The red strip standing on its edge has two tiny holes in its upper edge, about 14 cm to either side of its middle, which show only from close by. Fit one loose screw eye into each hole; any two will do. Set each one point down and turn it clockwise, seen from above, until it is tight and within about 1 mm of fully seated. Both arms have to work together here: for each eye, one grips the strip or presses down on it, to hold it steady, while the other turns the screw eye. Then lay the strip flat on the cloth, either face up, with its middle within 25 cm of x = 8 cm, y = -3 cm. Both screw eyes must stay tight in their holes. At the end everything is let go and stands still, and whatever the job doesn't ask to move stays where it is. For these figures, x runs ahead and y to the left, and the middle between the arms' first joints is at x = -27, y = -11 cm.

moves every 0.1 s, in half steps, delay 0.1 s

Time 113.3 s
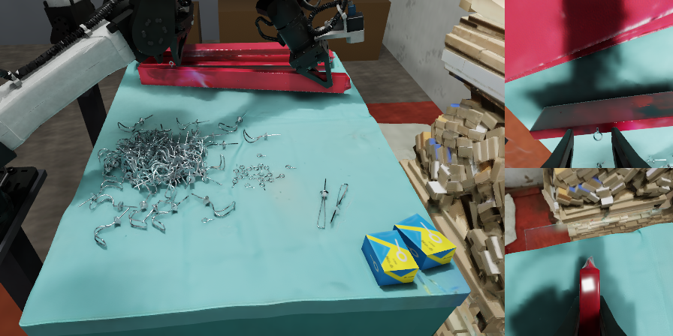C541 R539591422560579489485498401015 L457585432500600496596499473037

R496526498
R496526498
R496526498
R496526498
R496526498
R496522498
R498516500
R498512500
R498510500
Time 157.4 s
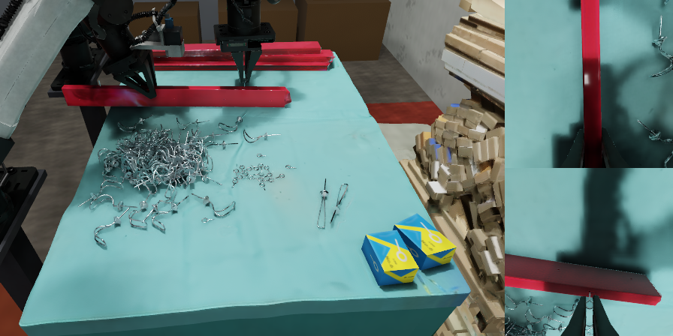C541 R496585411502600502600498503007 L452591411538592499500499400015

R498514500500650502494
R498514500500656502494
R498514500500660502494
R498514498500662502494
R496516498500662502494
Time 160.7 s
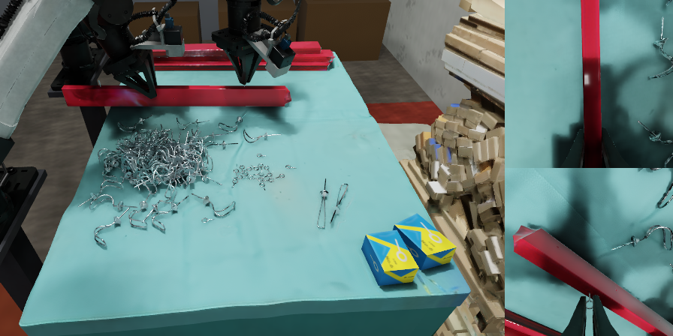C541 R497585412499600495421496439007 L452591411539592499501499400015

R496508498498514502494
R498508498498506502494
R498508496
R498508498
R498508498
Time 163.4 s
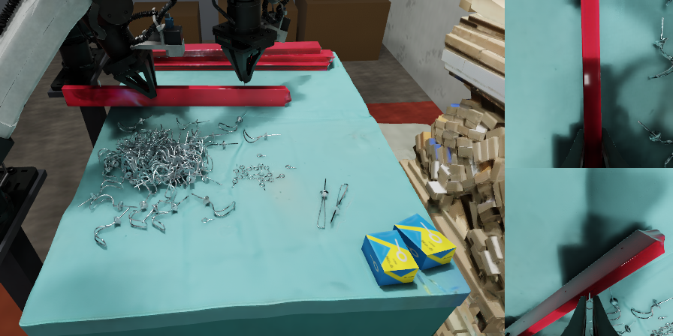C541 R496585412504600501581497442007 L452591411539592499501499400015

R497512492494358501494
R497508492496390500494
R499508494496428500494
R499510494494460501494
R499510494494478501494
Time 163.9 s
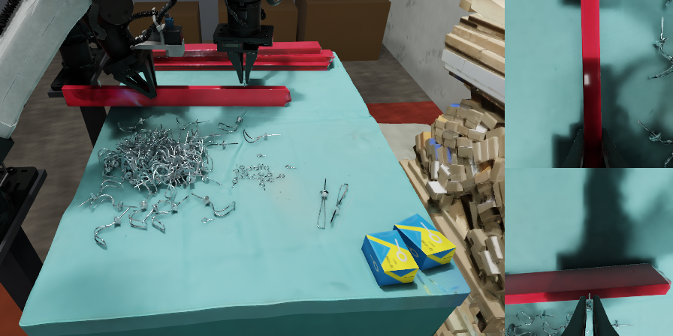C541 R496585412503600503600497494007 L452591411539592499501499400015

R499510494494486501494
R499508492496490500494
R499508494496492500494
R499510492494494501494
R499510494494514501494
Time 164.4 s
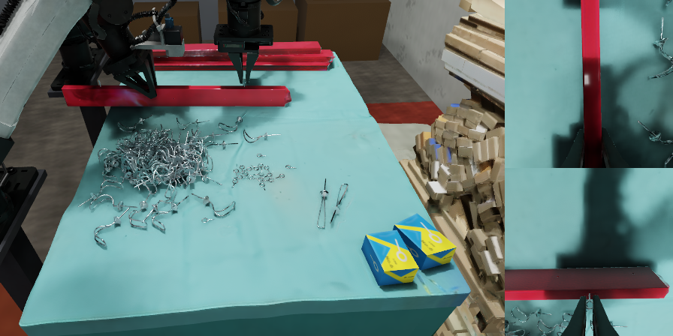C541 R496585412503600504600497498007 L452591411539592499501499400015

R499510494494534501494
R499510494496556502494
R499510494496572502494
R500512496496586502494
R500512496496596502494
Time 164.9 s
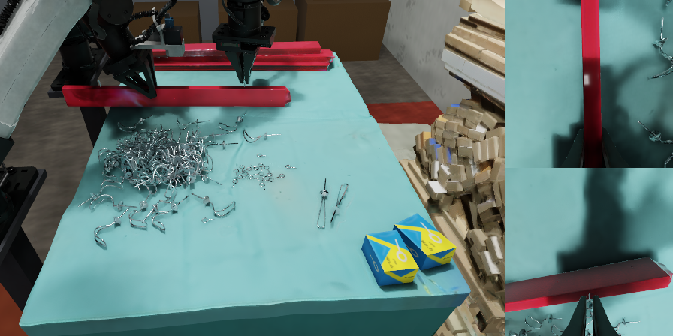C541 R496585412504600502595497469007 L452591411539592499501499400015

R500512496496616502494
R500512496496630502494
R499510494496644502494
R499510494496652502494
R498508496496648502494
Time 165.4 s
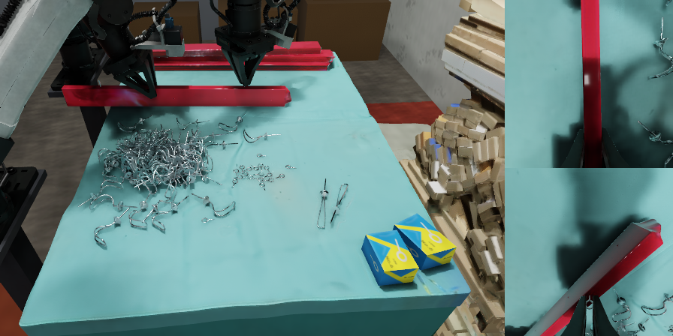C541 R497586413504600499547497412007 L452591411539592499501499400015

R498508496496642502494
R498508496496624502494
R498508496496610502494
R498508496498592502494
R496508498498578502494
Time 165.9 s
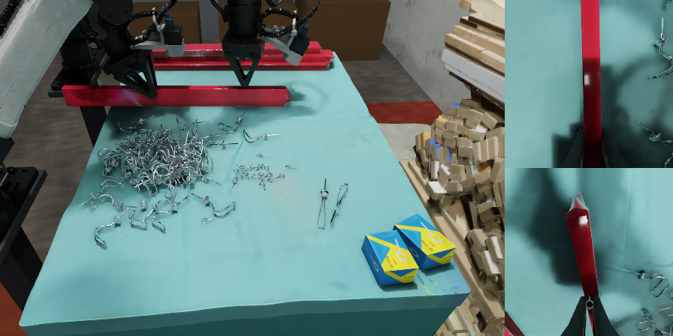C541 R497586413502600496475497403007 L452591411539592499501499400015

R496508498498568502494
R496508498498562502494
R496508498498556502494
R496508498498552502494
R496508498498538502494
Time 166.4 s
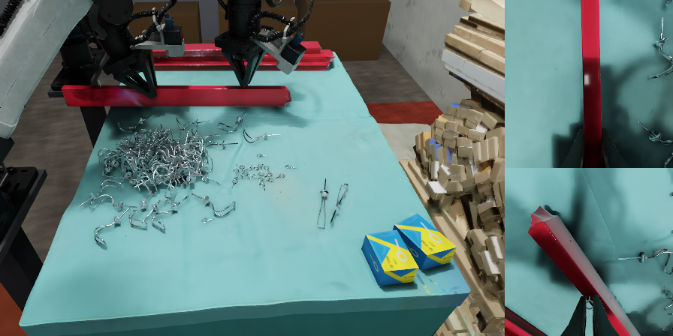C541 R497586413501600496446497416007 L452591411539592499501499400015

R500500500500500500494
R500500500500500500494
hold
hold
hold
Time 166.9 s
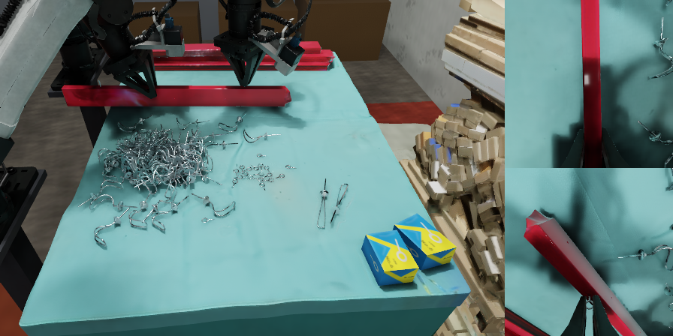C541 R497586412501600495444497417007 L452591411539592499501499400015

R500500500500502500530
R500500500500502500530
R500498502500502500521
R504494504
R504490504
R504490504
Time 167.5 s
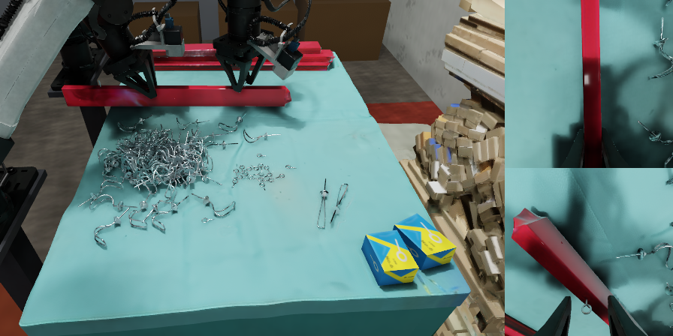C541 R496588412499600495442495418035 L452591411539592499501499400015

R504484504
R504480504
R502466502
R500456498
R497444486498496498500
R494438476494494497500
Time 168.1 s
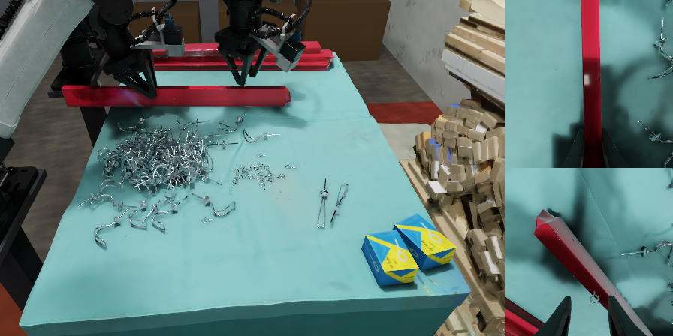C541 R498583414502600498442499418035 L452591411539592499501499400015

R496434452487488491500
R504420433482480484500
R508408415482476476500 L498494500498502502490
R507398401483474473500 L498486500
R508410411486478475500 L496484500
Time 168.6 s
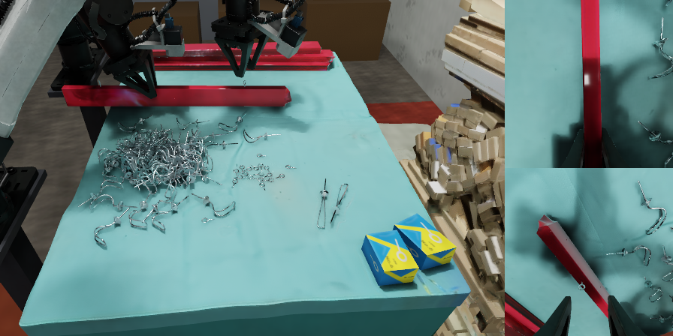C541 R497576406506599491449495414035 L452591411539592499501499400015

R510424413490478475500 L498476500490504501490
R506438411490476475500 L500468502482504500490
R504444411492478477500 L500462502478504500490
R510434413495478472500 L506462497470506499490
R512432414497476470500 L509466493464510501490
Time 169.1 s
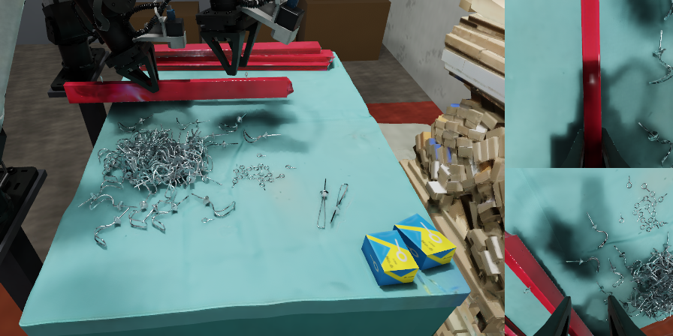C541 R495568390514598486458493409035 L454588413541591494504492400015

R508436415497476470500 L511470493462512500490
R508438413495476470500 L525468484454514498490
R506440411495476470500 L536466475447518495490
R509446427496480474500 L535466469451518493490
R511452441496482476500 L545464464447522489490
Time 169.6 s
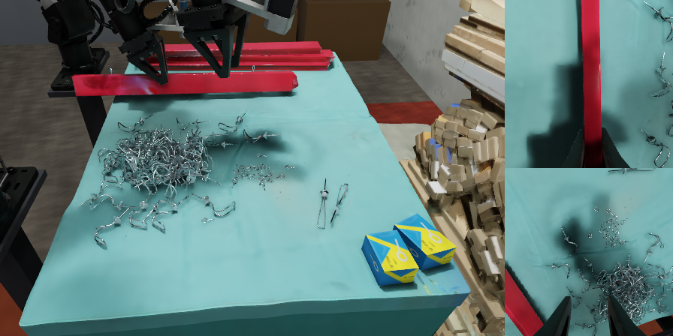C541 R492561373523596487467495406035 L458588419539590480511473404015

R512458455496484478500 L557460461440524486490
R509470467496488482500 L571460465434522484490
R510472477496492482500 L575464463432524484490
R513472485497494484500 L570464457430526482490
R511472487499496484500 L562466458428526483490
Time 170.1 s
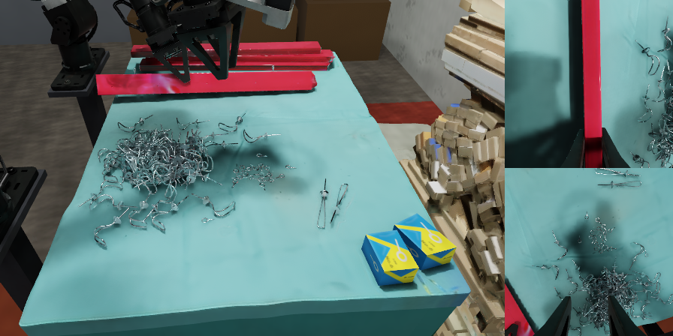C541 R492559369526596488472495404035 L470590421542579456511447416015

R511472487499496484500 L538460458444526483490
R511472487499496484500 L530464459446524485490
R509474489499498486500 L525466462449522489490
R507484491499500492500 L523468468455520488490
R504496496 L515472470461518490490
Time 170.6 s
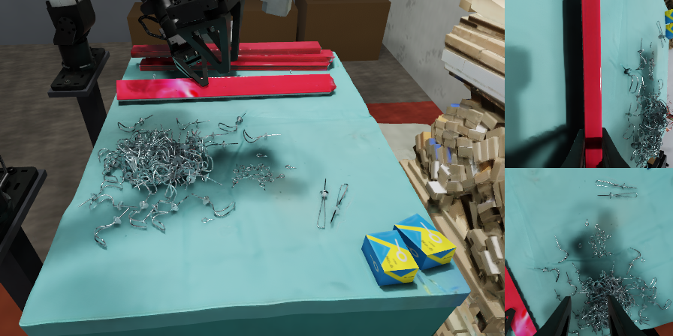C541 R493556368533594488474497404035 L477592420543565437507428431015

L507474471467516493490
L506478473469514493490
L502484478475514494490
L498488482479512494490
L495492484484512496490
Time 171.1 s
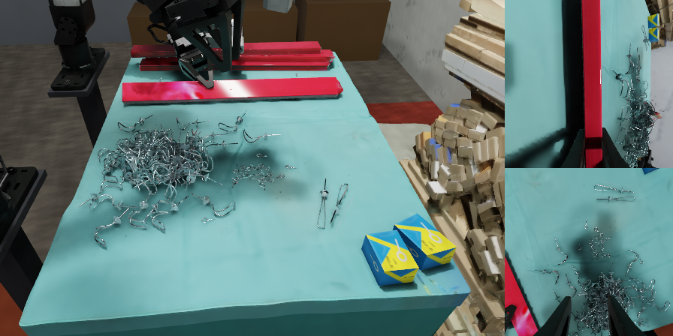C541 R494556368533593488474497404035 L479592419542557429505421439015

L493494487487512495490
L493498487489510495490
L491498489491510495490
L491498491494510497490
L491498491496510496490
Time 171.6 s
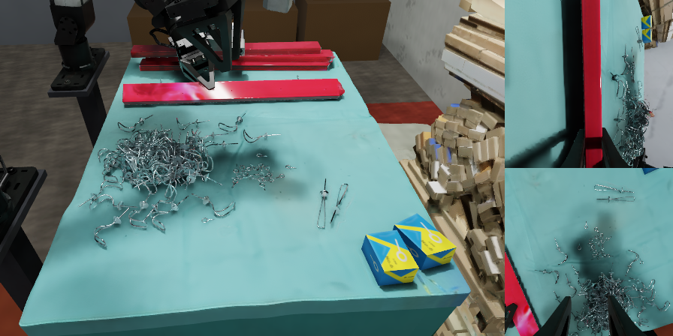C541 R494556368533593488474497404035 L480593418542553427504418443015

L491498493498510496490
L491498493498510496490
L491498493498510496490
L491498493498510496490
L491498493498510496490
L491498493498510496516
L491498493498510496516
L491496493498508498513
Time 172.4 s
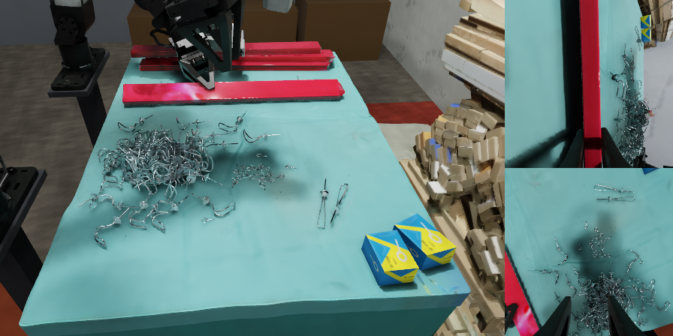C541 R494556368533593488474497404035 L479593418542553426502418442029

L493492493496506498500
L493492495496504500500
L493492495494504501500
L494492497494504503500
L494492501494502503500
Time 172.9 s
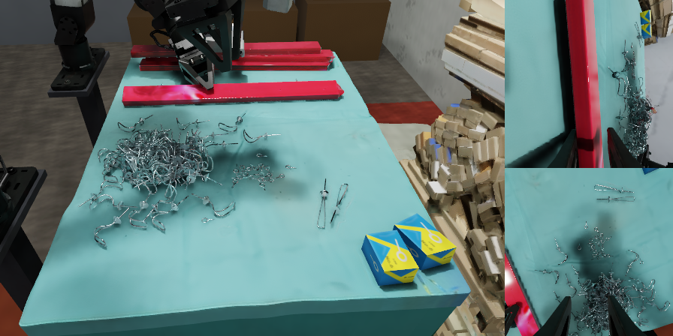C541 R494556368533593488474497404035 L479593417541553425500418442029

L497494510
L500494518
L500494526
L503492530
L505478532
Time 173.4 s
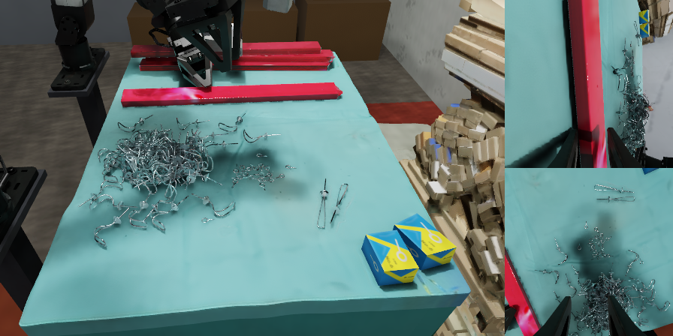C541 R494556368533593488474497404035 L478593421540551424501417444029

L507464533
L507428531
L507396529
L508368521499504494500
L500364516
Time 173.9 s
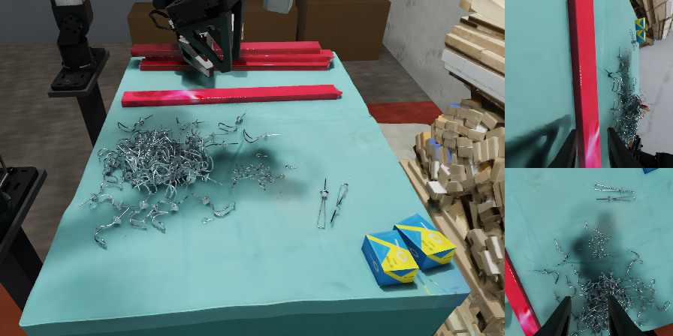C541 R494556368533594488474497404035 L480582428542552426500418443029

L490408505496504504500
L484450498495502509500
L483482494495502511500
L492486497497500506500
L500482498
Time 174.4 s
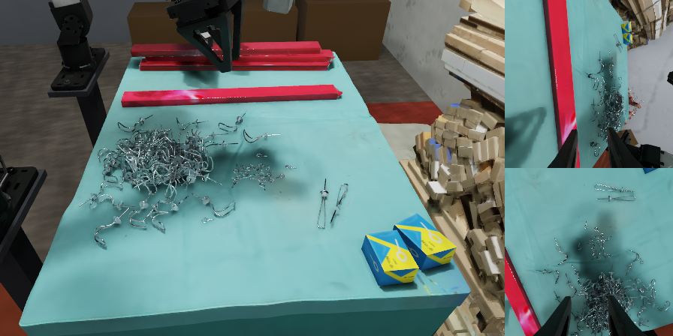C541 R494556368533594488474497404035 L478573429539553425502418443029

L504478500
L506478499
L508480501499500494500
L506484499
L504492500
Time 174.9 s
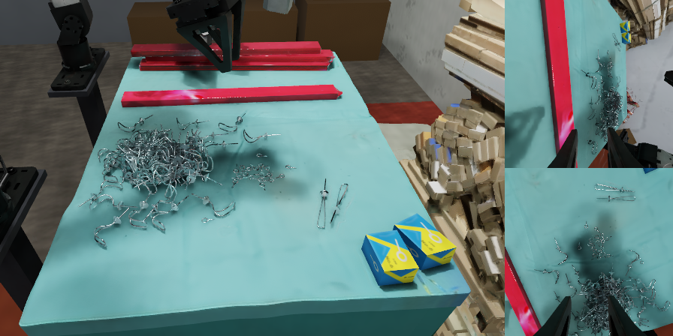C541 R494556368533594488474497404035 L478570429540552424501418443029

hold
hold
hold
hold
hold
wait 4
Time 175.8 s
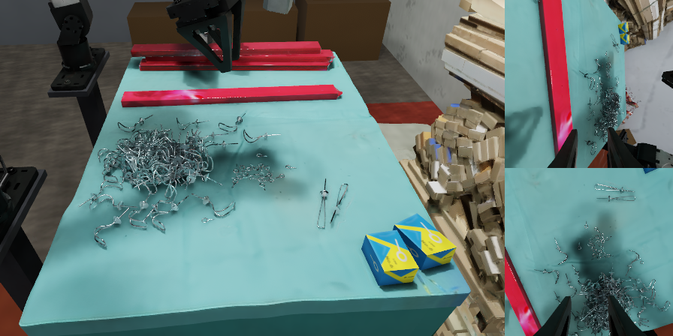C541 R494556368533594488474497404035 L479570429540552424501417444029

hold
hold
hold
hold
hold
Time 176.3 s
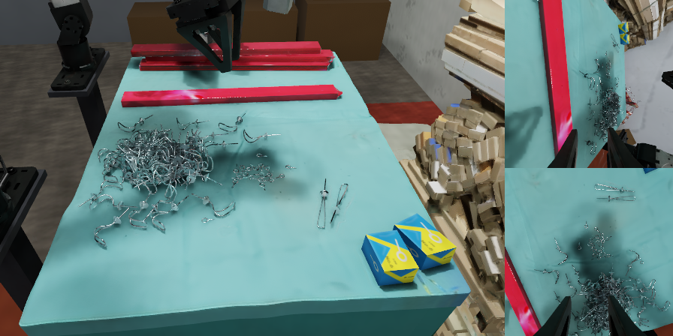C541 R494556368533594488474497404035 L479570429540552424501417444029

done
